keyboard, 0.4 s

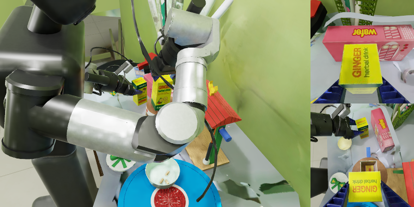R 27 498 687, -25 82 52, 95 9 31, 54. L -79 729 920, 71 53 47, 55 0 -83, 47. Camera 851, 0 67 75, 100 0 0

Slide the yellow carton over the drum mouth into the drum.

R> d5 f1 w3 j1 x41 L> x46
